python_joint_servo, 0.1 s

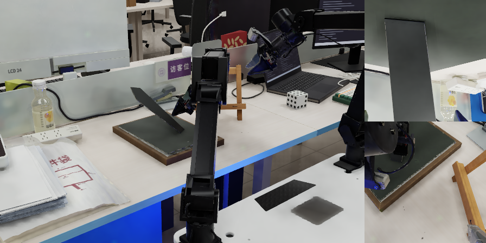R joints 2 76 71 -44 -34 -35, 351 -204 228, 52 57 -64, 74 -67 0, 85. L joints -47 139 133 -69 -48 103, 450 18 113, 63 39 -67, -57 82 -5, 69. Camera -610 830 627, 73 -57 -39, -62 -79 0
right.servo_j([0.029, 1.325, 1.240, -0.761, -0.599, -0.617])
right.gripper.move(0.085)
left.servo_j([-0.826, 2.426, 2.324, -1.199, -0.831, 1.806])
left.gripper.move(0.069)

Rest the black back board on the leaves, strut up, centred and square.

left.servo_j([-0.822, 2.231, 2.130, -1.204, -0.845, 1.792])
left.gripper.move(0.070)
